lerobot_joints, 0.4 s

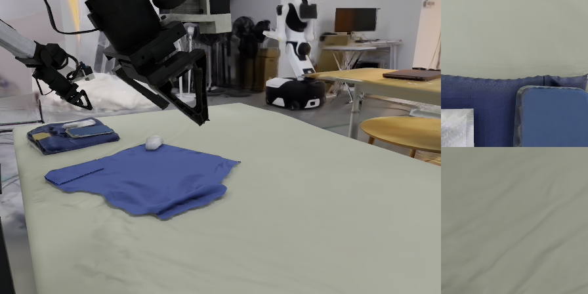R joints -13 77 99 -84 -6 -12, 276 -392 316, 50 1 -87, 3 -100 0, 92. L joints 46 94 65 -24 24 28, 340 603 138, 67 12 -73, 17 -99 -1, 78. Camera 103 -792 402, 48 83 -30, 87 -50 0
{"right_j1.pos": -12.9, "right_j2.pos": 76.9, "right_j3.pos": 99.3, "right_j4.pos": -83.7, "right_j5.pos": -6.4, "right_j6.pos": -12.4, "right_grip.pos": 100, "left_j1.pos": 45.6, "left_j2.pos": 93.5, "left_j3.pos": 64.6, "left_j4.pos": -24.0, "left_j5.pos": 23.5, "left_j6.pos": 28.4, "left_grip.pos": 85}

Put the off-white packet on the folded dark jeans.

{"right_j1.pos": -12.9, "right_j2.pos": 76.9, "right_j3.pos": 99.3, "right_j4.pos": -83.7, "right_j5.pos": -6.4, "right_j6.pos": -12.4, "right_grip.pos": 100, "left_j1.pos": 16.8, "left_j2.pos": 98.8, "left_j3.pos": 77.6, "left_j4.pos": -35.7, "left_j5.pos": -9.4, "left_j6.pos": -16.5, "left_grip.pos": 100}
